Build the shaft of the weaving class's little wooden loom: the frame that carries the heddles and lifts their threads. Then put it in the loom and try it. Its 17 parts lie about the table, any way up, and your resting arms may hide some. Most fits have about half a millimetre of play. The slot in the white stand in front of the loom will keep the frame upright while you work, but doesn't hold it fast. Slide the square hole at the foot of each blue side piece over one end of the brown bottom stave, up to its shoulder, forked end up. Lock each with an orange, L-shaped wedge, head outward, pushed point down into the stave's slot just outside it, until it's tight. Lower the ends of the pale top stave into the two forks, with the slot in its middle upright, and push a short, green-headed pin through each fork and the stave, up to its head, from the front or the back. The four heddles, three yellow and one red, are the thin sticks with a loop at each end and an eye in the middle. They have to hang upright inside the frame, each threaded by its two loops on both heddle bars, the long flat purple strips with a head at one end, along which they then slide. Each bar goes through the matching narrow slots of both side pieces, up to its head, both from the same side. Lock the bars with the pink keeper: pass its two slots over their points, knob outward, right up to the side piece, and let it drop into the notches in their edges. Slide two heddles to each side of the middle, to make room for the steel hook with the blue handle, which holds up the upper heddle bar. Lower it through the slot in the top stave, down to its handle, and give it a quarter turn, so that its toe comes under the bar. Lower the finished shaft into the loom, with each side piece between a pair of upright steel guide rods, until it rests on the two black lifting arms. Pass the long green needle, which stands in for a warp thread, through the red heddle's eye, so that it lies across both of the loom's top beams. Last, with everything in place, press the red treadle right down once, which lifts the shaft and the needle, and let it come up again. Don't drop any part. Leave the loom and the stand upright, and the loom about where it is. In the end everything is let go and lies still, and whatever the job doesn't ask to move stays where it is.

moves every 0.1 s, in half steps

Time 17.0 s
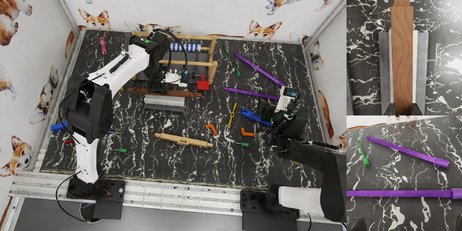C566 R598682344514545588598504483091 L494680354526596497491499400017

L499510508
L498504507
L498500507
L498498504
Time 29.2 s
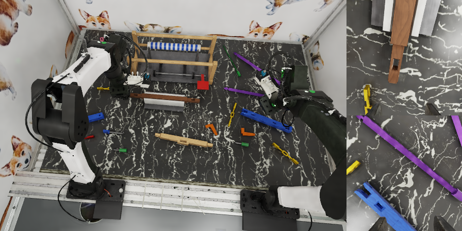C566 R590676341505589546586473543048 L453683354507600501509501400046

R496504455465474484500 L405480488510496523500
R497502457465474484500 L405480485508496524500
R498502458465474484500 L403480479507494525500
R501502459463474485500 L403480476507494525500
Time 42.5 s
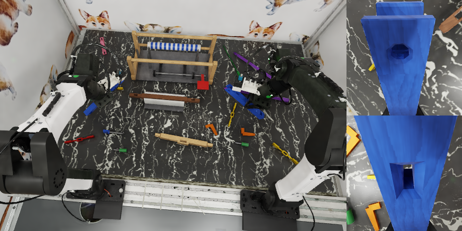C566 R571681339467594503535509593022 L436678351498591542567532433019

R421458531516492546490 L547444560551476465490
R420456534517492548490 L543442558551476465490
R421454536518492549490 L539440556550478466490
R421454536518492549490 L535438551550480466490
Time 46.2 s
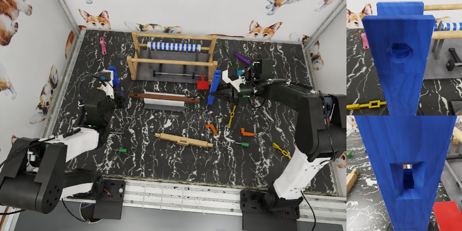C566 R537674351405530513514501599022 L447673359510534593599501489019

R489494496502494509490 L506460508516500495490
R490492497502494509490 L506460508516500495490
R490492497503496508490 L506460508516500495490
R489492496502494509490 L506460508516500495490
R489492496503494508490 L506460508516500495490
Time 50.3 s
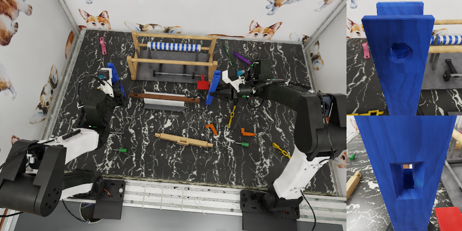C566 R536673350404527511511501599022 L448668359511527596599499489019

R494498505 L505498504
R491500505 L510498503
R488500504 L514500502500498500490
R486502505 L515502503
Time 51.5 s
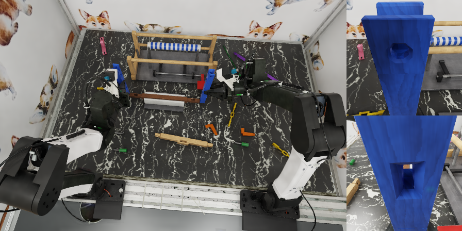C566 R530672351403524509509500600022 L453667359511526596599499489019

R501520494496504495490 L498510504
R503518498496504495490 L498510504
R504518499496504495490 L498510504
R504518499498504494490 L500510503
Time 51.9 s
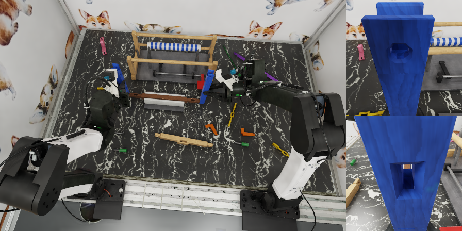C566 R530672351403524508509500600022 L452667359511526596599499489019

R504518499498504494490 L500510503
R504516499498504494490 L500508503
R504516499498504494490 L500508503
R504516499498504494490 L500508503
R504516499498504494490 L500508503
R504516499498504494490 L500506503
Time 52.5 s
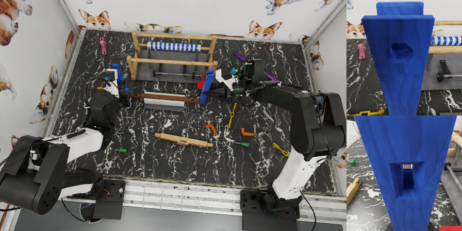C566 R530673351403524509509501600022 L452668359511526596599499489020

R504516499496504495490 L500506503
R503514498 L500504503
R502510496 L500504503
R502506496 L500504503
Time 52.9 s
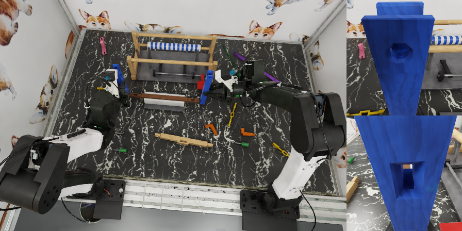C566 R530674351404526510510501599022 L452668359511527596599499489020

R502506496 L501504502
R502504499 L501502502
L500502503
hold
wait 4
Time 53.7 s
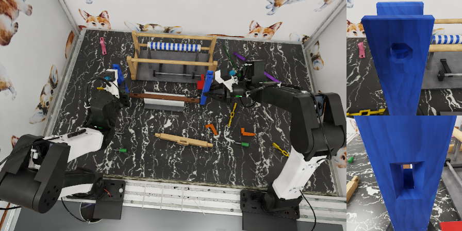C566 R530674351404526510510501599022 L452669359510527596599499489020

hold
hold
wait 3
L502498503
hold
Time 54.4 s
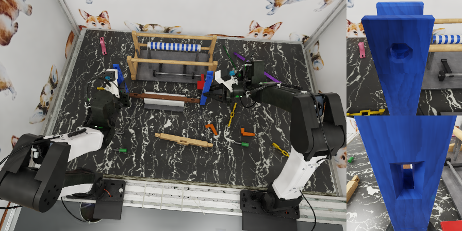C566 R530675350404526510510502599022 L452669359510527596599499490020

hold
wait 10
R499500498
hold
hold
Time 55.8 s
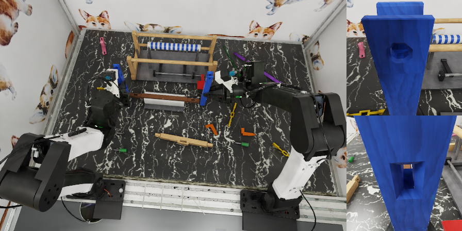C566 R530675350404527510510502599022 L452669359510527596599499490020

hold
R497496500
R498496501
R497496500
R497496502
R497496502
R497496502
R497496502
R497496502
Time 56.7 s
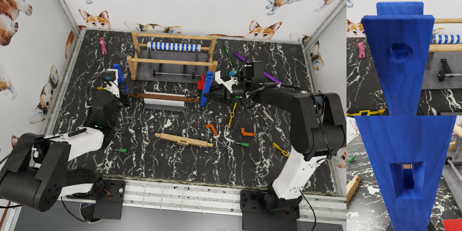C566 R530675350404527510511503599022 L452669359510527596599499490020

R498496501
R497496500
hold
hold
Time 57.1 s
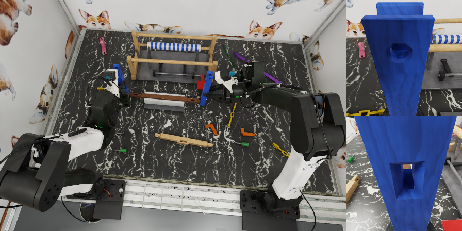C566 R530675350404526510511502599022 L452669359510527596599499490020

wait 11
L502498499498502501490
L503496498
L503498498
L502500496
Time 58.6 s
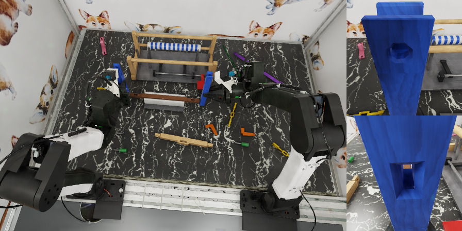C566 R530675350404527510511502599022 L453668360510527596599499490020

L502500496
L502500496
L501500494
L499500496
L499500496
L500498497
L499500496
L499498496
L499500496
L499498496
L499500496
L499500496
L499498496
L499498496
L499500496
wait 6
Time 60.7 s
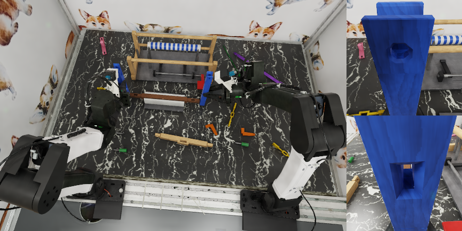C566 R530675350404526510511502599022 L453668359510527596599499489020

hold
hold
hold
hold
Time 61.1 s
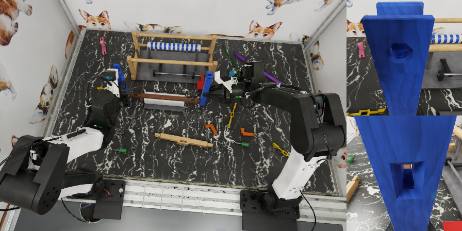C566 R530675350404526510511502599022 L453668359510528595599500489020

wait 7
R497500502 L504500499
R494500502 L507500499
R490502503 L507502499499498498490
R486504505 L510506500
R485508507 L510508500497496500490
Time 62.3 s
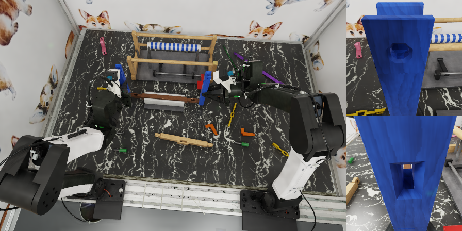C566 R528674350404526509510502599022 L454668359512528595599500488020

R485512507497502500490 L506512501496492498490
R488516507 L506514501496492498490
R485516507 L510512503496494498490
R485516507 L514512502496494495490
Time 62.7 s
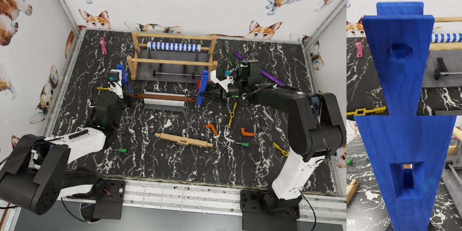C566 R526674351404526510511502599022 L456669358510528596599501490020

R486518505 L512512503496496495490
R488518504 L515510503496496495490
R488518504 L516508505496498495490
R487518503 L521508504496500495490
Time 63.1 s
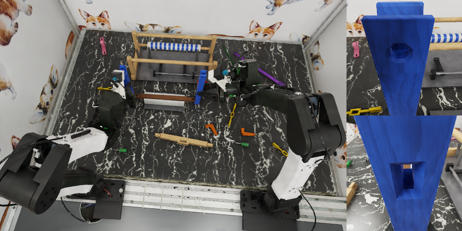C566 R524674351404526510511501599022 L458669358511528595599500489020

R486518501497500500490 L518506504498500494490
R491518502 L512506506
R491516502498498501490 L514506505
R488516501 L519506505498502494490
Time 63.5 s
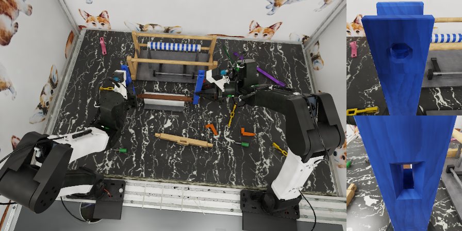C566 R523673351404526510511501599022 L460669358511528595599499489020

R486514501 L524504504498502494490
R484514502498498501490 L524504504498502491490
R487516503 L521502504499502493490
R485514504 L524502504498504491490
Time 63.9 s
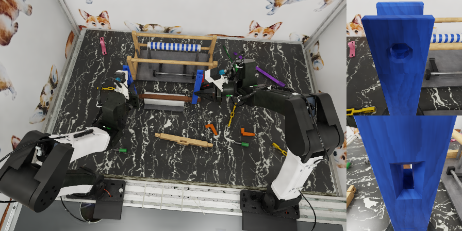C566 R522673351404526510511501599022 L461669358511528595599499489020

R482510503500496503490 L528500504498504491490
R478508504502494503490 L532500503500506490490
R476506506502494503490 L534500504500506490490
R478506504502494503490 L531500504500506490490
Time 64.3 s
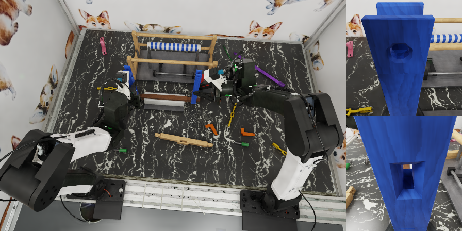C566 R520673351404526510511501599022 L462669357512527595599498488020

R476504506504494505490 L534498504500508490490
R475502507504494505490 L535498503500508490490
R472500506505492506490 L540496502499510488490
R471498508506492505490 L541496501499510488490
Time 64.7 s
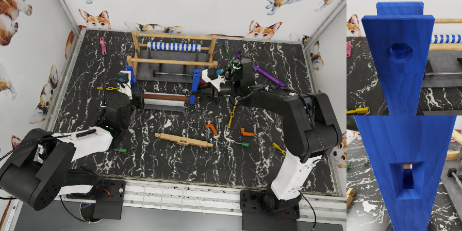C566 R519673351404526510511501599022 L464669357512527595599497488020

R469498509506492505490 L542496502499510488490
R466498509506494505490 L547496502500510490490
R468498507506492505490 L547496502499510488490
R471498508506492505490 L544496501499510488490
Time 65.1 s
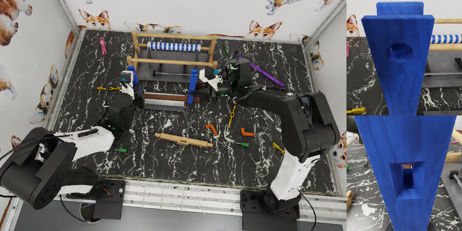C566 R517673351404526510510501599022 L466668357512527595599497488020

R472500506506492505490 L544496501499512488490
R476498501505492506490 L546492500501514489490
R479498496505492506490 L547486499504516489490
R479496493505492506490 L548484500504516489490
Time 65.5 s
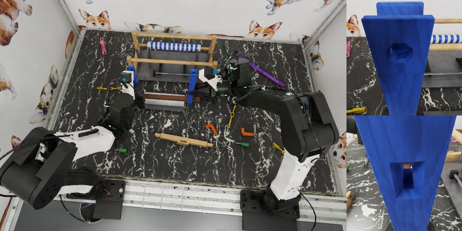C566 R517673351404526510511502599022 L466668357511527596599498489020

R479498493506492505490 L548484500503518488490
R479498493506490505490 L547484502503518488490
R479498493506490505490 L547484502503518488490
R479498493506490505490 L546484500503518488490
R479498493506490505490 L546484500503518488490
R479498493506490505490 L546486500503518488490
R479498493506490505490 L546486500503518488490
R479498493506490505490 L546486500503518488490
R479498493506490505490 L546486500503518488490
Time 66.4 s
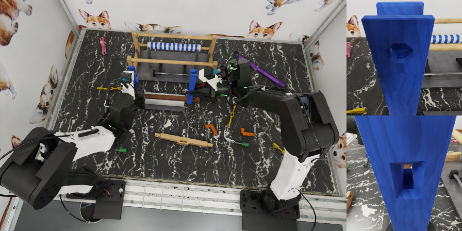C566 R516673351404526510511501599022 L466668357511527596599499489020

R479496493506492505490 L546486500503518488490
R481496495505492504490 L546486500502516486490
R482494493504492505490 L546486500502516486490
R484494495504492505490 L546486500502516486490
R484494495504492505490 L546486500502516486490
R490500497502496503490 L523492500501508492490
R500504500500500500490 L500500500500500500490
R500506500
R498508501
R498508501
R500508500
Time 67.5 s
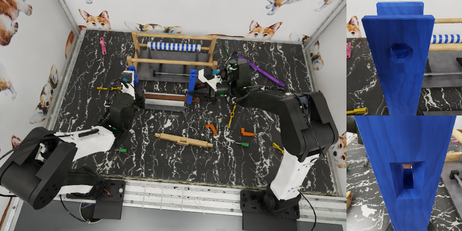C566 R516674351404526510511501599022 L466668357511527596599500489020

R500506500500500500530
R500508500500500500530
R500508500500500500525
R508512504
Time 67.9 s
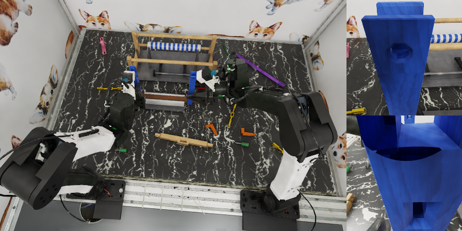C566 R514672350403525508508499600051 L467668357512527595599499488020

R513514507496504498500
R513516507495506496500
R519512508495504496500
R523506507496504498500
R533504507496504498500
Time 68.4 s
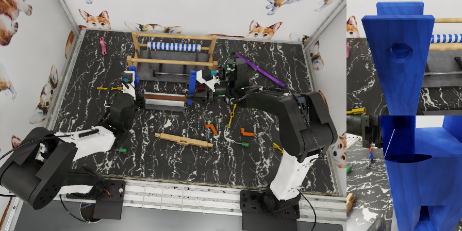C566 R514672350403524507507498600051 L467668357512527595599499488020

R542502508495506496500
R551500506495506496500
R561492506496506498500
R577500511499514488500
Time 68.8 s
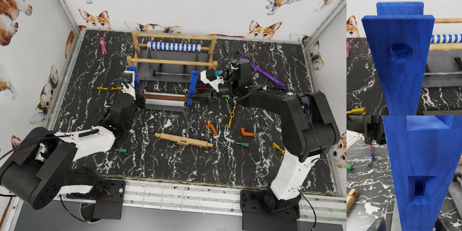C566 R518673350403525508507499600051 L467668357512527595599499488020

R589510514500524477500
R600522511500528467500
R607534508498532458500
R612548497495530451486
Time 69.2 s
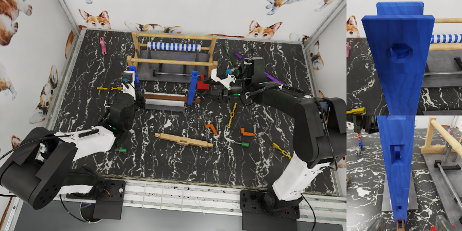C566 R530671352408534519517492598048 L467668357512527595599499488020

R615556484492528448486
R588550483491520459492
R589550471490518457500
R594550465487516454500
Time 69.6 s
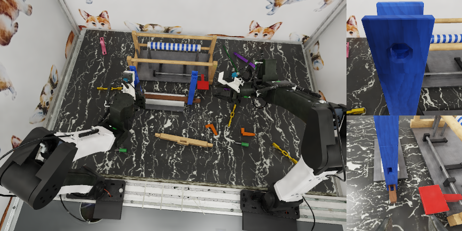C566 R541676351418550527524487596037 L467668357512527595599499488020

R583544466488514461500
R588540460487512460500
R593544450486510455500
R583542451484510459500
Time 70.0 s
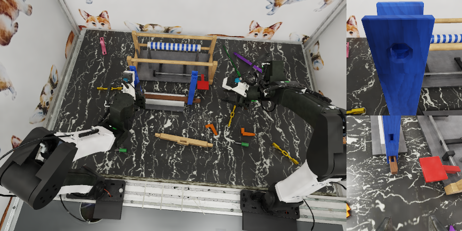C566 R551679348429563530525484595037 L467668357512527595599499488020

R587538440482506458500
R591538432480504458500
R584536435479504460500
R586534425477502460500
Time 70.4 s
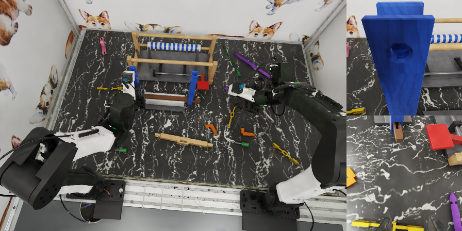C566 R560681343440575529523482596037 L467668357512527595599499488020

R586532415475500458500
R580530417473500462500
R581526409473498462500
R580526405471494462500
